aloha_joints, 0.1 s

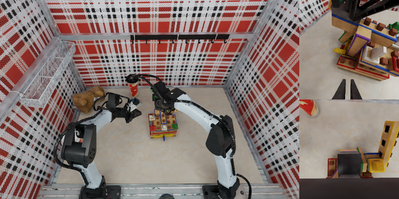R joints 39 121 115 -56 18 31, 431 -17 184, 53 5 -85, 7 -100 -1, 34. L joints -8 102 64 -13 49 43, 397 118 146, 30 -81 -50, -94 -34 0, 8. Camera -122 57 899, 64 0 -77, -1 -100 -1
[-0.142, 1.772, 1.117, -0.234, 0.858, 0.756, 0.09, 0.682, 2.113, 2.000, -0.976, 0.309, 0.538, 0.37]

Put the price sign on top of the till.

[-0.142, 1.772, 1.117, -0.234, 0.858, 0.756, 0.00, 0.684, 2.109, 1.988, -0.965, 0.314, 0.537, 0.51]
